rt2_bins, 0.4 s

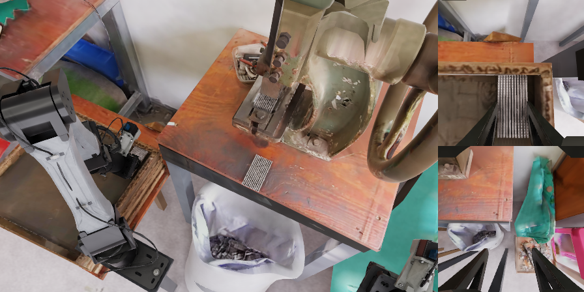R 190 -283 90, 64 0 -77, 0 -100 0, 71. L 234 396 -117, 51 -1 -86, 2 -100 2, 45. Camera -19 -27 726, 43 22 -87, 45 -89 0

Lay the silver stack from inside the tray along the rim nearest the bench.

0 128 128 128 128 128 128 60 128 128 128 128 128 128 160
